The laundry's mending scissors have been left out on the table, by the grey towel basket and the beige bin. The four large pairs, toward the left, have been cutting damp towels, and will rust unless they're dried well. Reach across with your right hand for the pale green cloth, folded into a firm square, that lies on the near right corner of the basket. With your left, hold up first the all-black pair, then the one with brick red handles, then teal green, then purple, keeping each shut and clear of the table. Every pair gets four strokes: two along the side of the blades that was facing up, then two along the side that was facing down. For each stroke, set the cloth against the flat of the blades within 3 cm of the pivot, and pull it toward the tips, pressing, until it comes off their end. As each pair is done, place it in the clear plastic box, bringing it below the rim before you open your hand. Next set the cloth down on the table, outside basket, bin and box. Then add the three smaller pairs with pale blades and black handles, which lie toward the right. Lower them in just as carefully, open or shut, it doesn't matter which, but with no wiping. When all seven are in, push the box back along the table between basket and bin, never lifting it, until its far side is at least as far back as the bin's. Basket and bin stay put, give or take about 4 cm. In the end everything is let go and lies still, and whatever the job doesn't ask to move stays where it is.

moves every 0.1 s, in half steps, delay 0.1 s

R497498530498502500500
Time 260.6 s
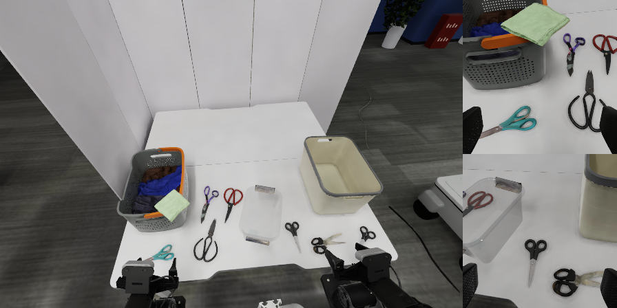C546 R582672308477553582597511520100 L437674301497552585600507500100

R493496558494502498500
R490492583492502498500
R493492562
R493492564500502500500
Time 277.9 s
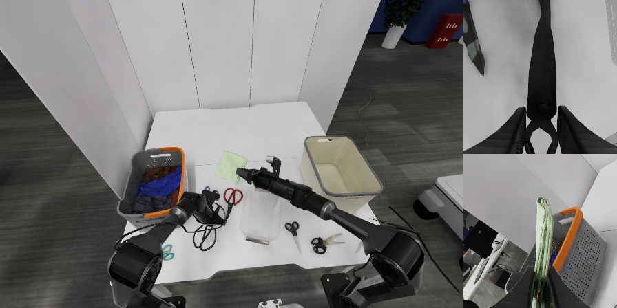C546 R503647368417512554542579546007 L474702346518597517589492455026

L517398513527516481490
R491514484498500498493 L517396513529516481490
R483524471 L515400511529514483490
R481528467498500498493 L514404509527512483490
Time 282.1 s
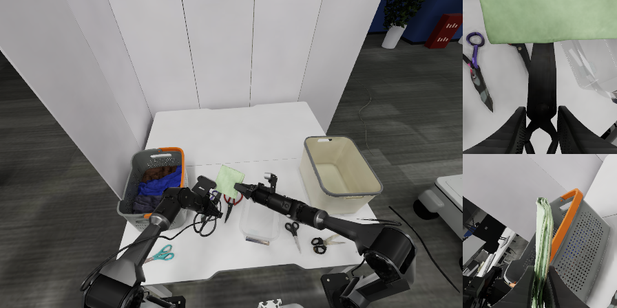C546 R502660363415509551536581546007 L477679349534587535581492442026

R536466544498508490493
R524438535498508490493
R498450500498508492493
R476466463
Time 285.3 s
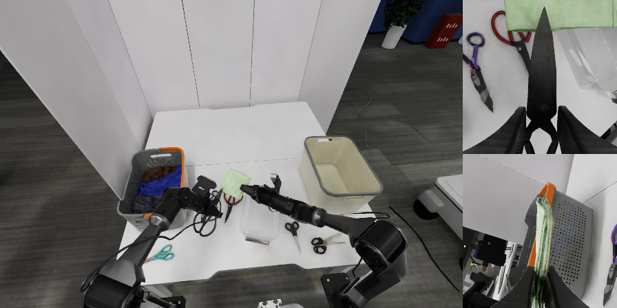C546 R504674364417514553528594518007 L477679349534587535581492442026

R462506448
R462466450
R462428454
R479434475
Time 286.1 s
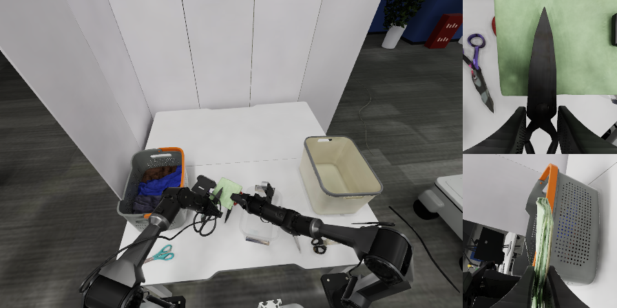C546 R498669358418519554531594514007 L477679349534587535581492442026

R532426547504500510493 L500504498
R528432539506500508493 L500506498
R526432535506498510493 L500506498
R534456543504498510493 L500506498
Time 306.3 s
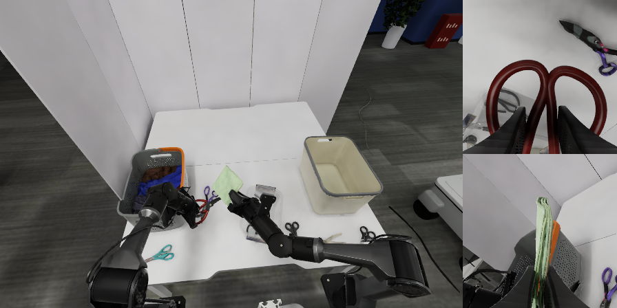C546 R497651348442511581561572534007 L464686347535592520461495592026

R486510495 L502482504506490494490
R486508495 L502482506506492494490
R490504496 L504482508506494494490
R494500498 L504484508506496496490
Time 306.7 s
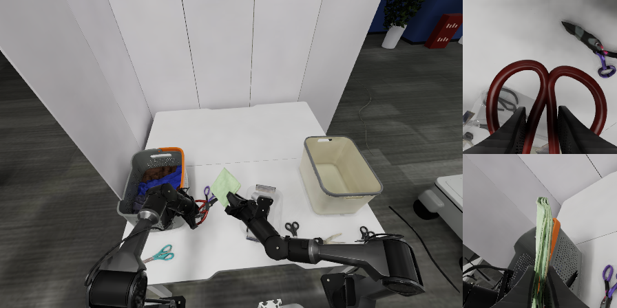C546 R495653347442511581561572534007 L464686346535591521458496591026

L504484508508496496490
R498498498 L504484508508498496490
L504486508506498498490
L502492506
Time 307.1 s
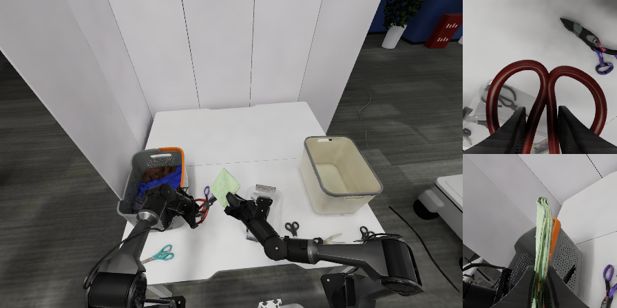C546 R495653347442510581561572534007 L464685346536590523457495590026

L502494504
L500494504
L500496504
L500496502
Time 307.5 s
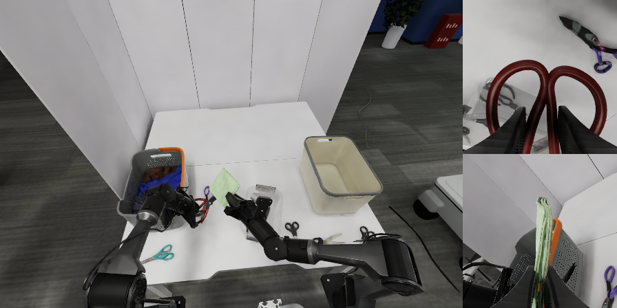C546 R494652347442510581561571535007 L464684347536590524456494590026

hold
hold
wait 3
R486520495
R469542487
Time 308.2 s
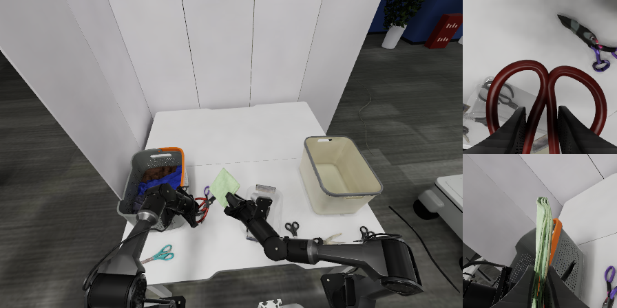C546 R494653347442510581561571535007 L464684347536590524456494590026

R488560499
R515568511
R525544515
R523518515
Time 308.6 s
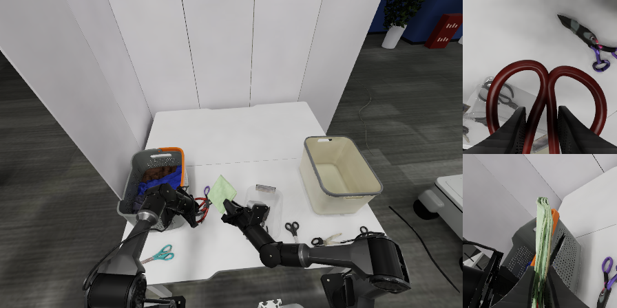C546 R492662345440509580559572537007 L464684347536590524456494590026

R539498520
R561484525
R577472531
R579470530498504496494
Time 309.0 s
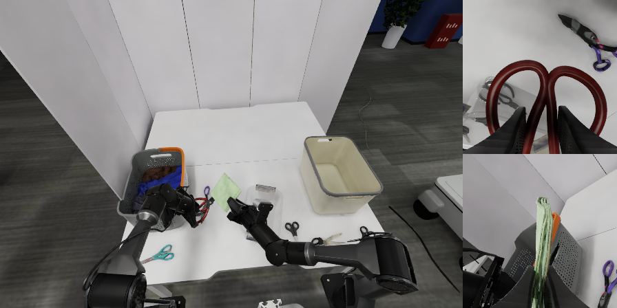C546 R499658348440508580558573536007 L464684347536590524456494590026

R569474525500502494494
R559478519500500494494
R551480516
R549478514
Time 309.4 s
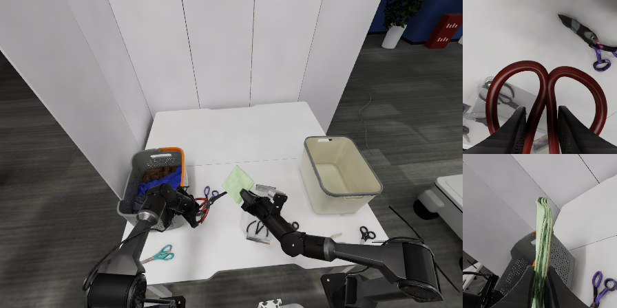C546 R509653351441508581559572536007 L464684347536590524456494590026

R534454504
R520428495
R481448485
R451480478
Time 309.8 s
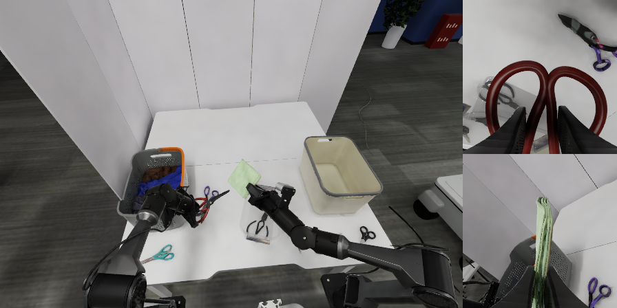C546 R512644352442509581560571536007 L464684347536590524456494590026

R437506473
R433532477
R435542481
R435546483
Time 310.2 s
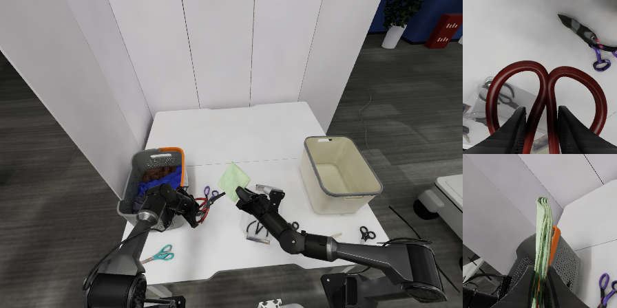C546 R500648347441510580561570536007 L464684347536590524456494590026

R439550487
R443554489
R464534494
R498536506
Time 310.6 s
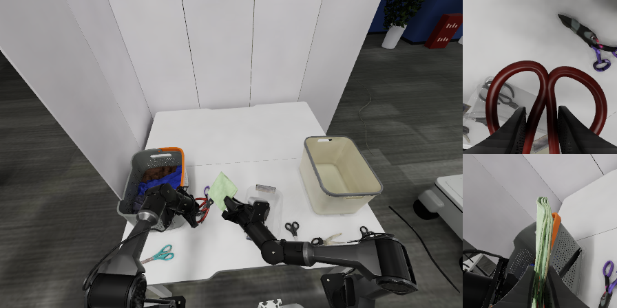C546 R491659345441511580562570536007 L464684347536590524456494590026

R527542519
R529538519
R525522517
R519510513
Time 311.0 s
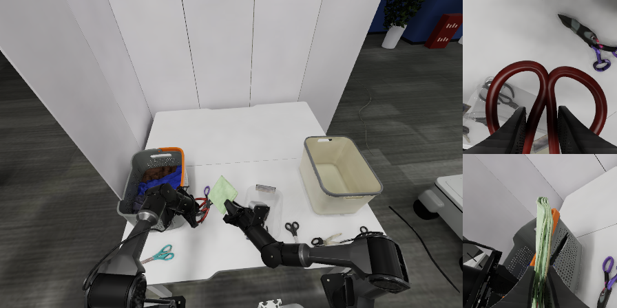C546 R493663346439508579559572537007 L464684347536590524456494590026

R539496518
R561482525498506496494
R577472531498506496494
R579470530498504496494
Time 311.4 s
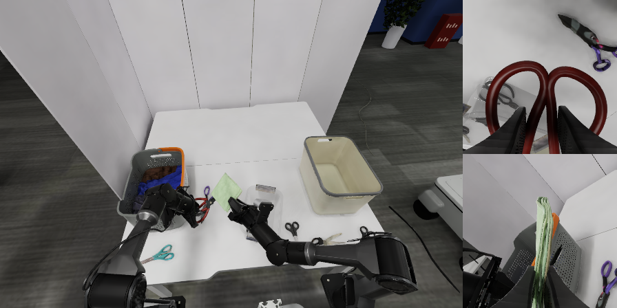C546 R499659348440508580559572537007 L464684347536590524456494590026

R569476525
R559478519
R551480516
R549478514
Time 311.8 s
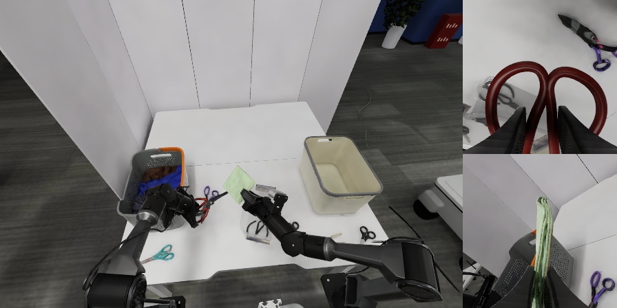C546 R509654352442509581559573535007 L464684347536590524456494590026

R559496519494500504494
R567518525487500515494
R563528523483500519494
R520542509481500523494
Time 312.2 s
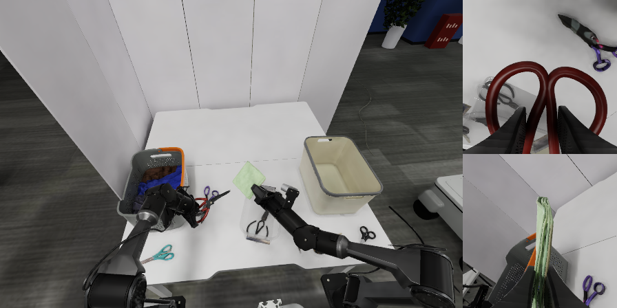C546 R519655356442509581555578531007 L464684347536590524456494590026

R482554495481500525494
R466556492481502525494
R451554486483502521494
R441546485487504519494
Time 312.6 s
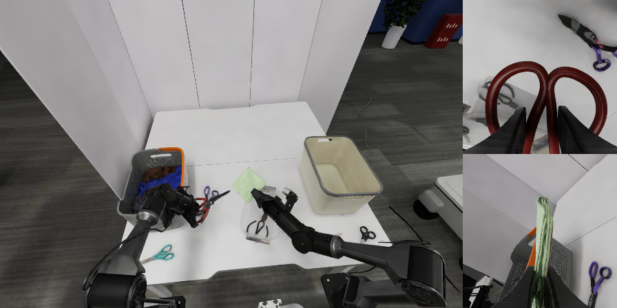C546 R515664355441510580545586523007 L464684347536590524456494590026

R437544483489504519494
R460524492493506514494
R456512490494506510494
R443508485498504506494
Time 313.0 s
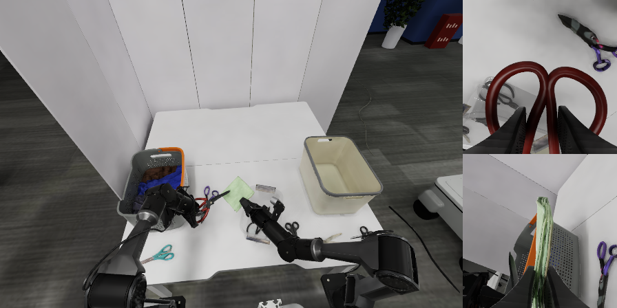C546 R505670352440510580540590518007 L464684347536590524456494590026

R455504488
R459474484
R459440480
R475444487
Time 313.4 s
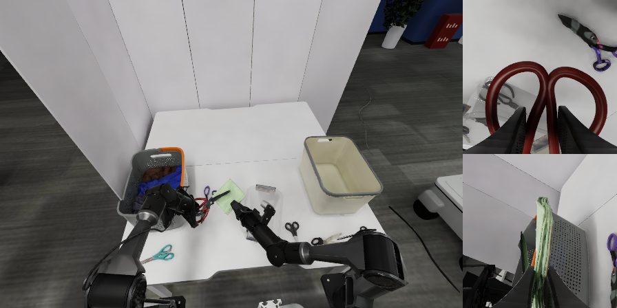C546 R496668349441509580539590518007 L464684347536590524456493590026

R490466490
R516456497 L502506498
R536442504 L502506498
R554430510500498506494 L502506500
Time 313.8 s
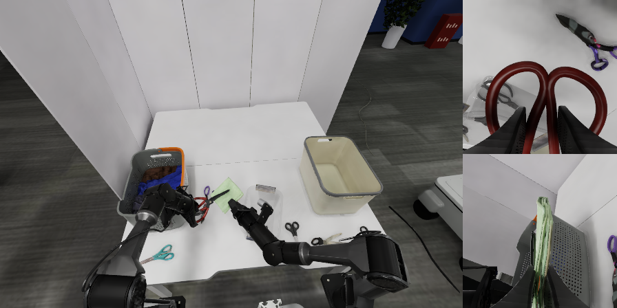C546 R497666348442514580542589516007 L464683347536590525456493590026

R563420515502500508494 L502506500
R561418517504502510494 L500506500
R557422517507504512494 L498506500
R553426516506504510494 L498506498
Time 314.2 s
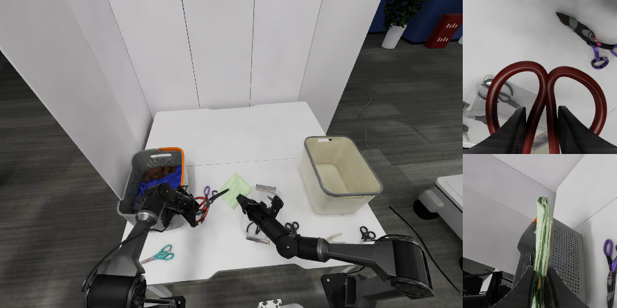C546 R506659350441514579542590515007 L464683347536590525456493590026

R551434514504502508494 L498506498
R563460521502502506494 L498506498
R573484527502502506494 L498506498
R557498519 L500500500
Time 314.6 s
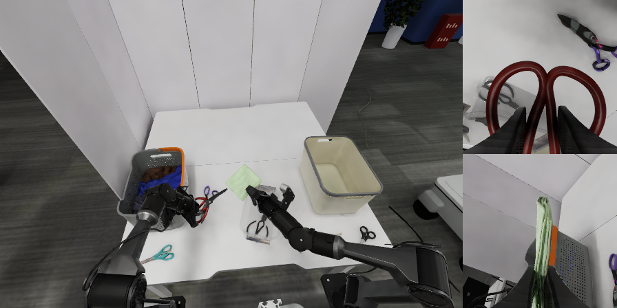C546 R515651354442509581538591517007 L464685347536590523456494590025

R510532506 L500492504
R474552493 L502492504
R464558492 L502492504
R451558486 L502492504
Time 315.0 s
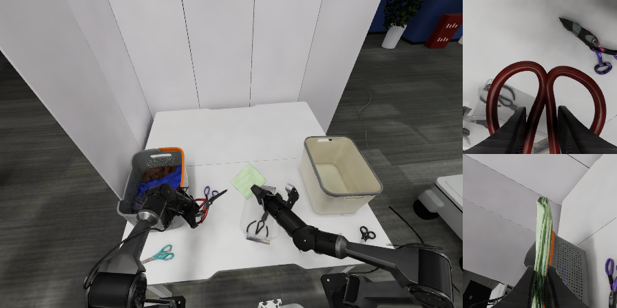C546 R514658354442510581538591517007 L464685347536591523456495590025

R445552484 L502492504
R439550483 L502492504
R435540481 L500494502
R431528481
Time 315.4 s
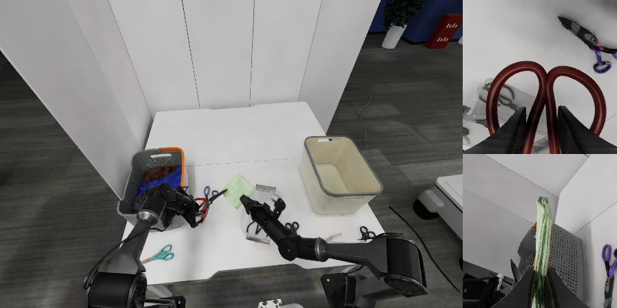C546 R504667351441510580540590518007 L464684347536590523456494590025

R456514490
R465480490
R469450485
R482452491
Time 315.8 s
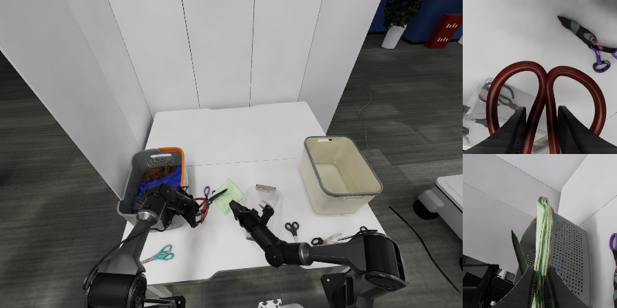C546 R495666348441509581539590518007 L464684347536590524456494590025

R494472494
R518462501 L502504498
R538446506 L502504498
R563428513 L502504500
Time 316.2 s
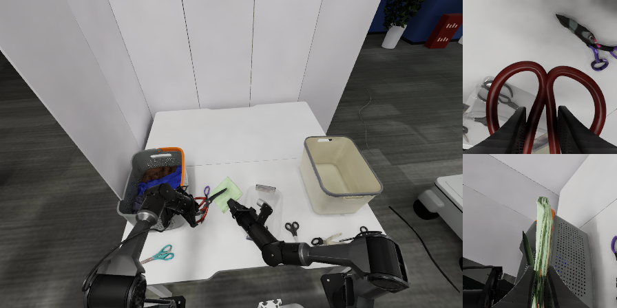C546 R497664348442512581541590516007 L464683347536590525456493590025

R579414520502500506494 L500506498
R589408524502500506494 L500506498
R591406524502500508494 L500508498
R563430515502500506494 L500506498
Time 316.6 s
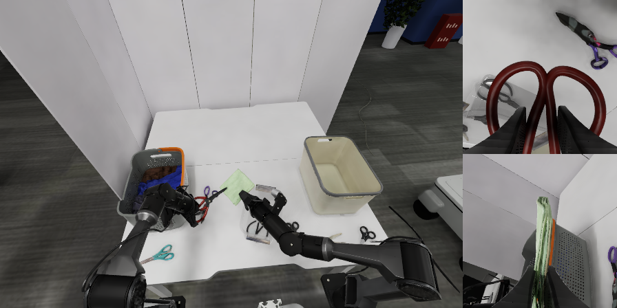C546 R510653352442512580540590516007 L464683347536590525456493590025

R532458505 L498506498
R510484500 L498504498
R504496500
R504496500
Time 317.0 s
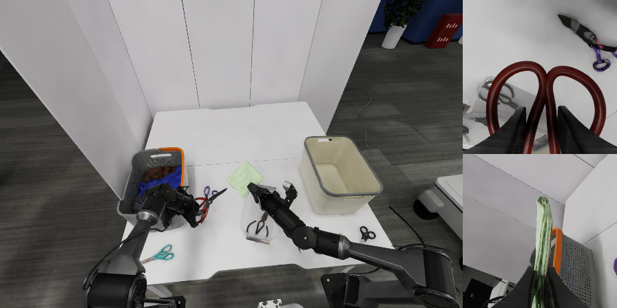C546 R513648352441510580539590518007 L464684347536590524456494590025

R504494502
R504494502
R502494502
hold
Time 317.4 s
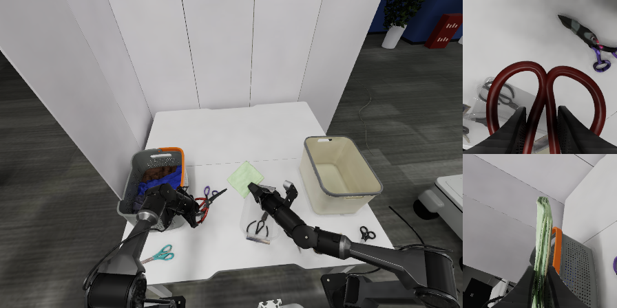C546 R513647352441510580539591517007 L464684347536590524456494590025

hold
hold
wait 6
L506500502504514504490
L514502501508530508490
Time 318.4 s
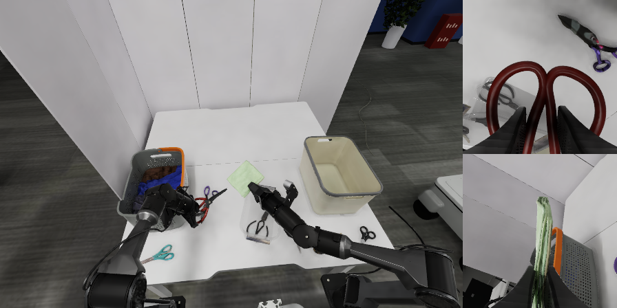C546 R513647352441510580538591517007 L464684347536590524457494590025

L520502501513542511490
L524502503513546513490
L522504503513548513490
L522504503513548513490
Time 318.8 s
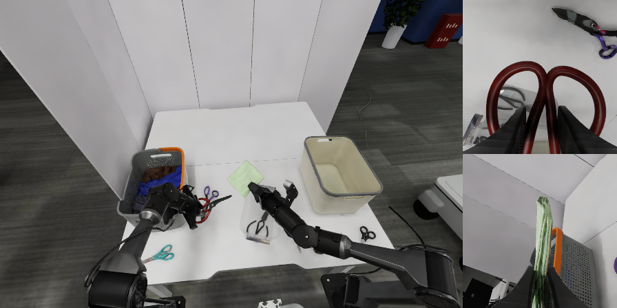C546 R513647352441510580538591517007 L467685347535591522479485597025

L522504501513548513490
L524504501513548513490
L524504501513548513490
L524504501513548511490
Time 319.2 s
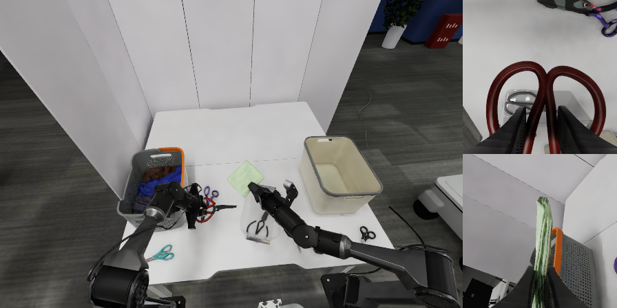C546 R513647352441510580538591517007 L470685347534592520506476597025

L524502501513548511490
L524502501513550511490
L524502499513550513490
L522502499513548513490
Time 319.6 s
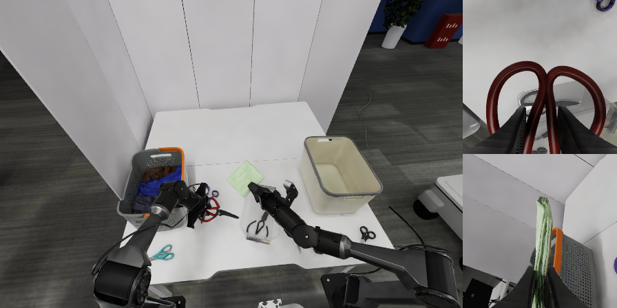C546 R513647352441510580538591517007 L473686348534592518533470590025

L522502499513548511490
L522502499513548511490
L524502499513550511490
L524502499515550511490
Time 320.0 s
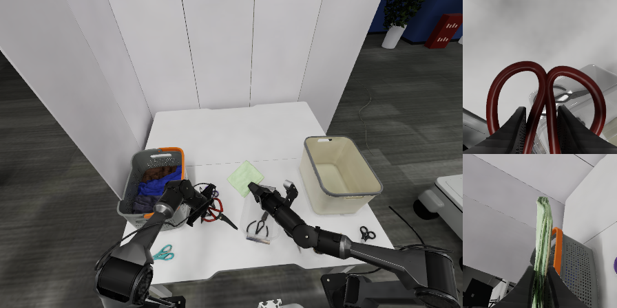C546 R513647352441510580538591517007 L476686348532593517557467575025

L524502501515548511490
L522502501515548511490
L524502503515548511490
L524500503515548511490
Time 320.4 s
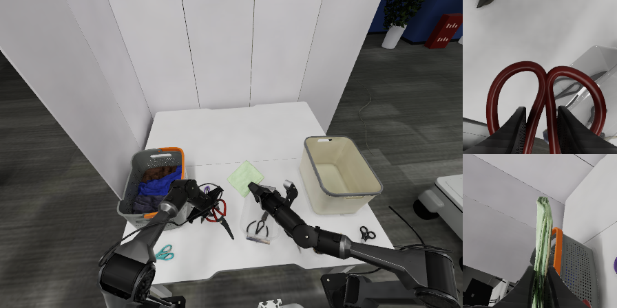C546 R513647352441510580538591517007 L480686348531594516576465555025

L524500501515548511490
L522500501515548511490
L522502501513548511490
L524502501513548511490
